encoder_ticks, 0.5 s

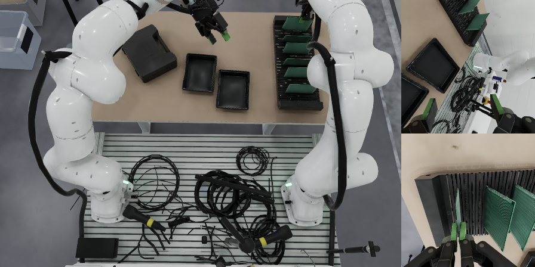R joints 10 36 -16 -76 16 109 84, 726 -417 103, 0 10 -99, -100 3 1, 3. L joints -15 26 -15 -80 -41 92 19, 490 -44 243, -49 -58 -65, -41 -50 76, 82. Camera -215 18 1148, 35 1 -94, 2 -100 -1
2157,2454,1861,1188,2235,3288,2999,3,1881,2348,1881,1141,1580,3095,2261,82

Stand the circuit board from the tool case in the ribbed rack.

2161,2465,1859,1193,2232,3296,3003,0,1881,2348,1881,1141,1580,3095,2261,82
